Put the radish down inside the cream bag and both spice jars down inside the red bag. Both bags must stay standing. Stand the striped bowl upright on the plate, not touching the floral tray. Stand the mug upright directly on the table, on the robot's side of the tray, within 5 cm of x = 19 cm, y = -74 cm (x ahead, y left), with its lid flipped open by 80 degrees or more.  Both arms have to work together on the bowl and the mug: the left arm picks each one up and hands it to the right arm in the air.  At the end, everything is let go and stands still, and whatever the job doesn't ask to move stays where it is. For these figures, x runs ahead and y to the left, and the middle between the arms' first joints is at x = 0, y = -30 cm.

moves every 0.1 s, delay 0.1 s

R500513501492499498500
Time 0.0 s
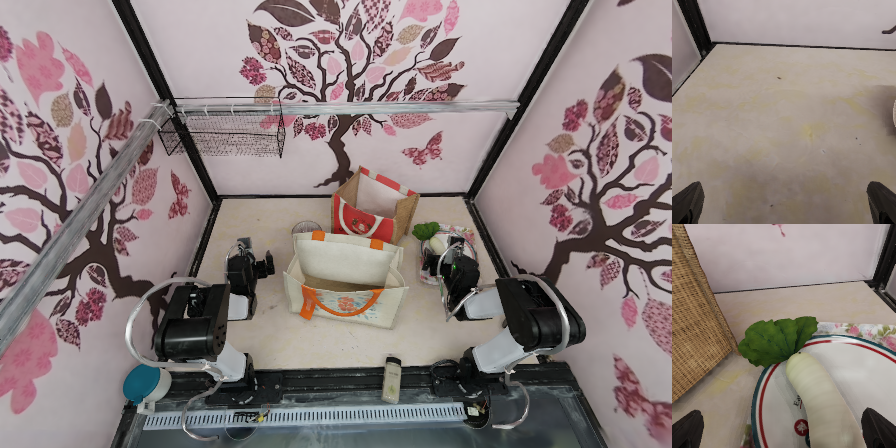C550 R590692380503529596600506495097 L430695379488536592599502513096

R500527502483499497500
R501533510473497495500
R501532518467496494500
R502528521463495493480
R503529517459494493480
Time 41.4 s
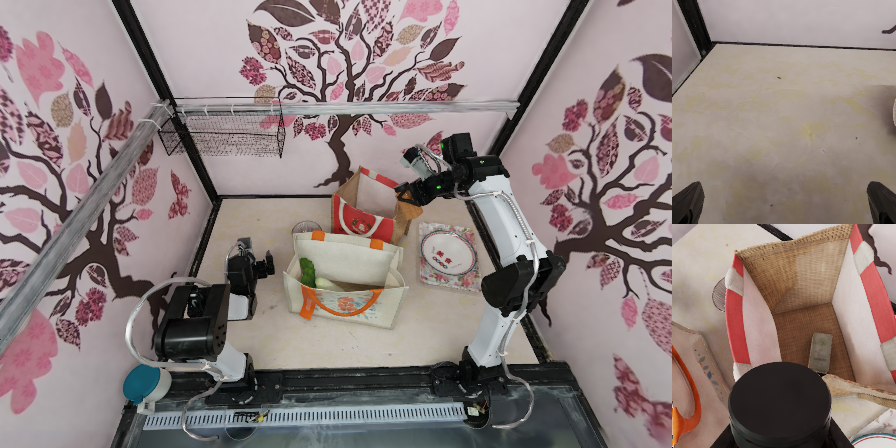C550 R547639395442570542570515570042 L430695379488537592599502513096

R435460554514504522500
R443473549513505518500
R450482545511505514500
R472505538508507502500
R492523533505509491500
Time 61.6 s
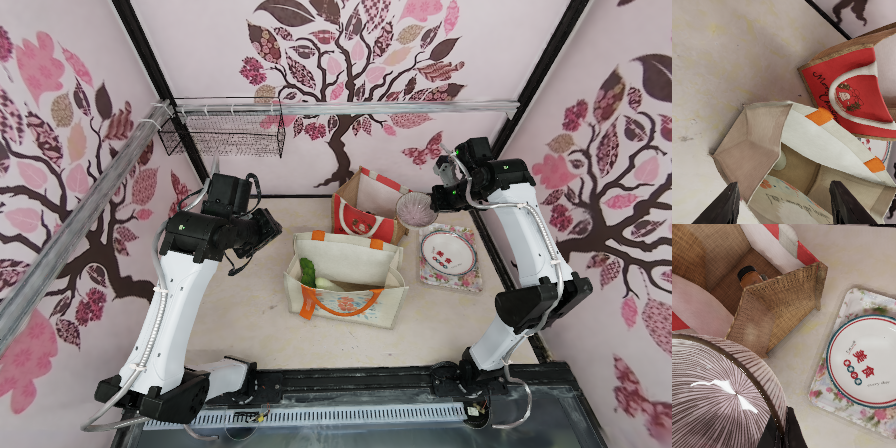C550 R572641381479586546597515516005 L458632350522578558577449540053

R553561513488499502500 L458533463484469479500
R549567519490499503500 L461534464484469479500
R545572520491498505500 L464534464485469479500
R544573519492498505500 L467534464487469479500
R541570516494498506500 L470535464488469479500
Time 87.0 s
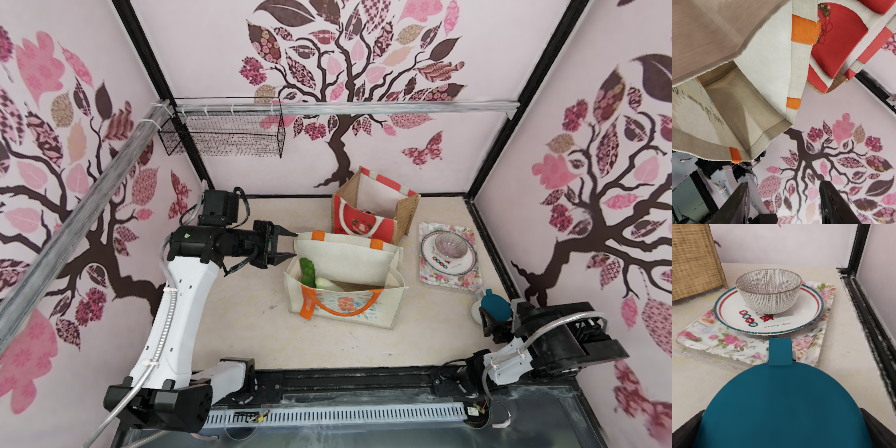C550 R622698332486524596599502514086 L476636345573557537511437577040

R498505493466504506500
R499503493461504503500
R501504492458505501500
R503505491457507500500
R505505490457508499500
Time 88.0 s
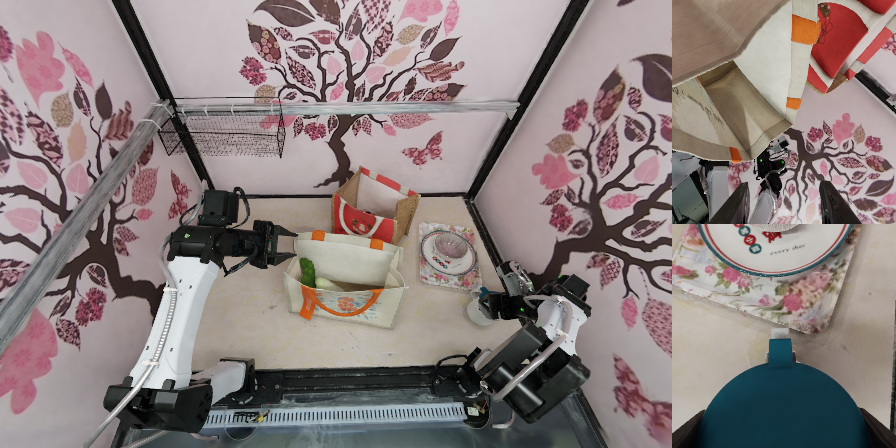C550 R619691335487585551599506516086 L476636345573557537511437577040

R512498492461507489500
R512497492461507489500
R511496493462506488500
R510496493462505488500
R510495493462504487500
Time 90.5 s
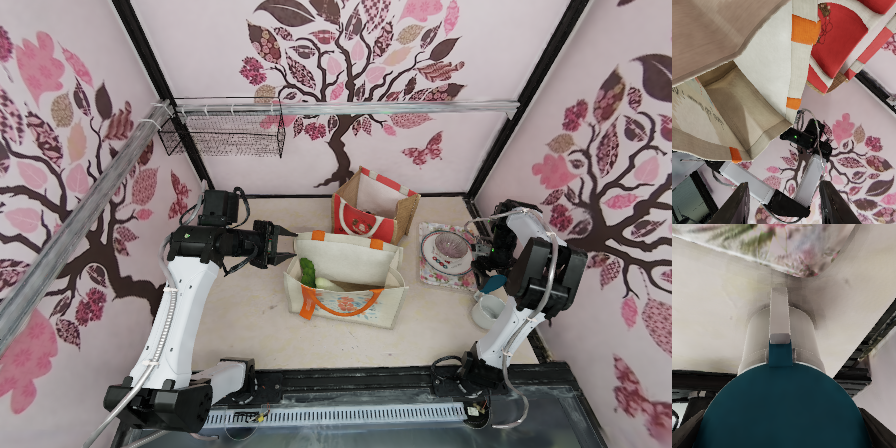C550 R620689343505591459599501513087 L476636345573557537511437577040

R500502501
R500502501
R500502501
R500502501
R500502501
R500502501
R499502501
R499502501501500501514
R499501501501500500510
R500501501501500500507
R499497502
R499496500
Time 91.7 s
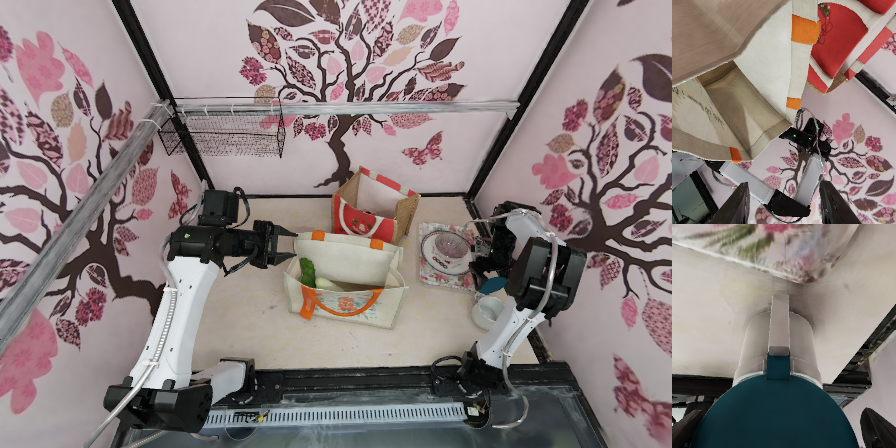C550 R621690344505591460599500513095 L476636345573557537511437577040

R499496500
R497494506506500503500
R495493513512499505500
R493482519523498508500
R491470524533497511500
R492453515539498513500
R492445505539498515500
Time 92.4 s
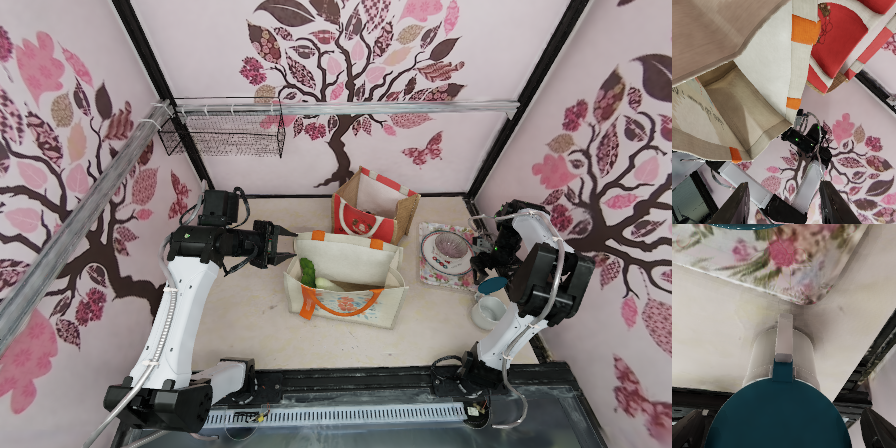C550 R620686348499598478599504514095 L476636345573557537511437577040

R493450499534498514500
R494458498529498512500
R495472500520498508500
R496482500514498505500
R495489502509498503500
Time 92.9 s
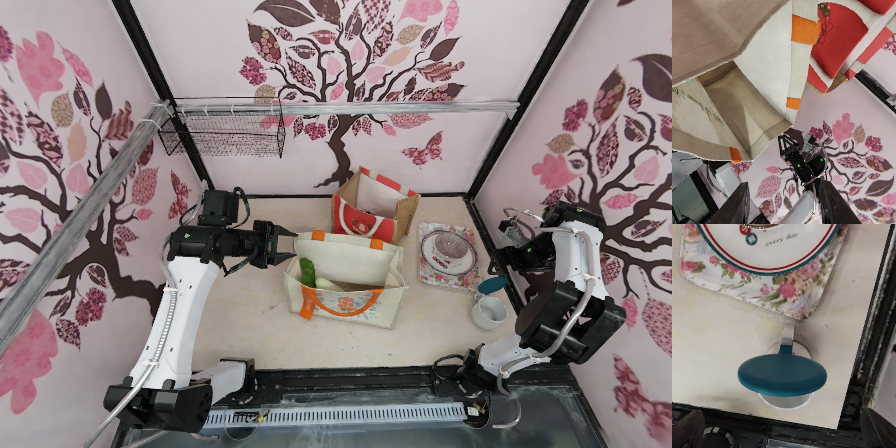C550 R621669346489598514599509512095 L476636345573557537511437577040

R495492502507498503500
R495493502506498502500
R496494502505498501500
R495494502505498501500
R495494502505498501500
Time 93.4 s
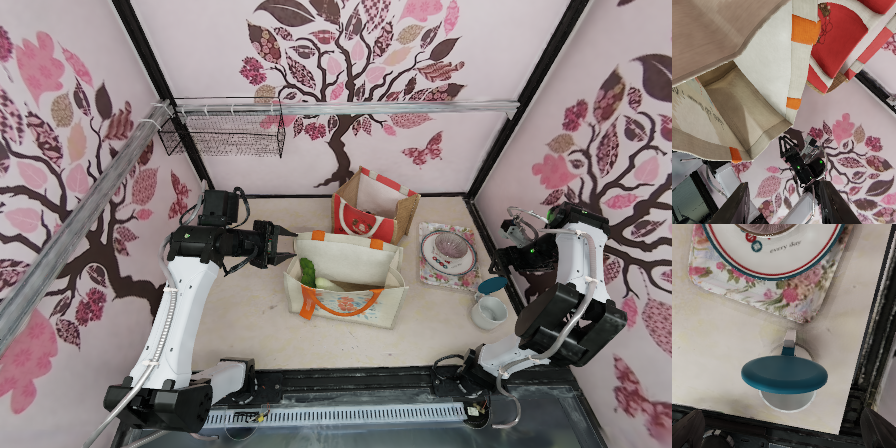C550 R621668346487598516598511513095 L476636345573557537511437577040

R496495501504499501500
R498497502
hold
hold
hold
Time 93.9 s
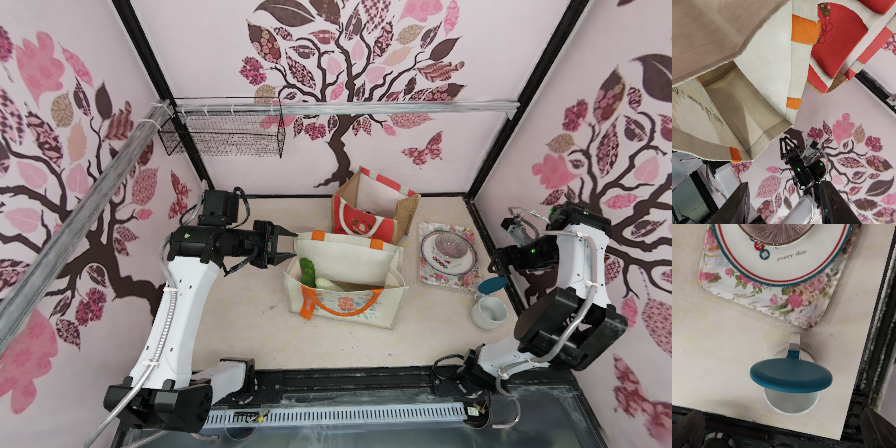C550 R619666346486597520598512515095 L476636345573557537511437577040

R502501501
hold
hold
hold
hold
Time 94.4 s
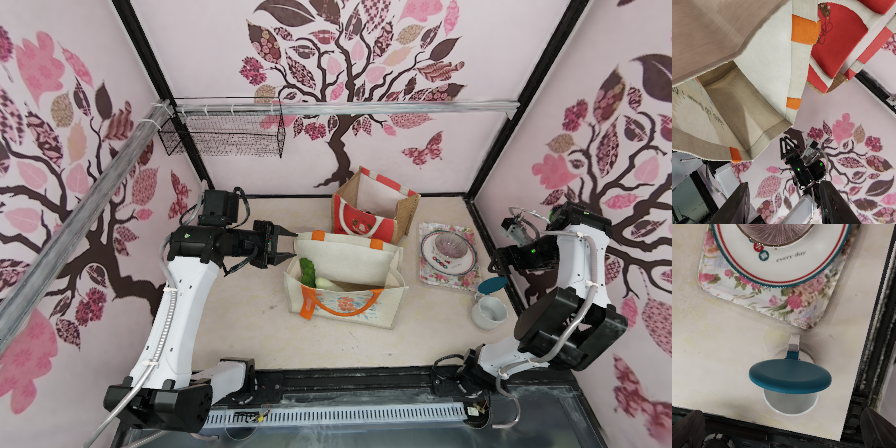C550 R620666346486597520598511515095 L476636345573557537511437577040

hold
hold
hold
hold
hold
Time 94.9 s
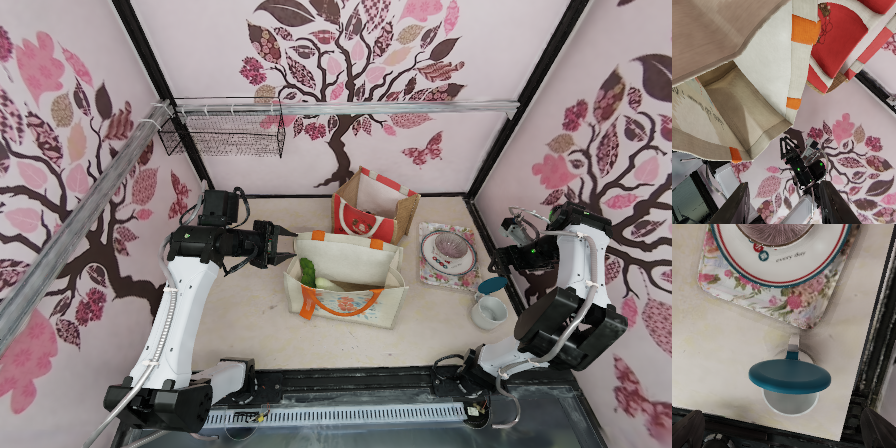C550 R620666347486597520598511515095 L476636345573557537511437577040

hold
hold
hold
hold
hold
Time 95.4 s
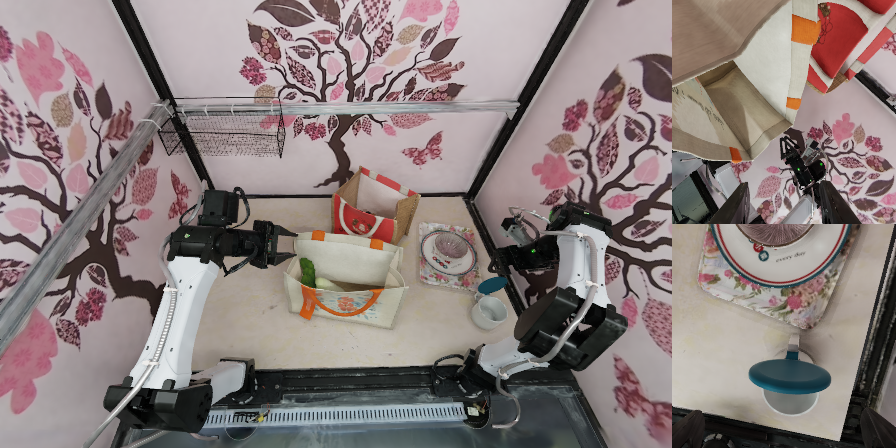C550 R620666347486597520598511515095 L476636345573557537511437577040

done
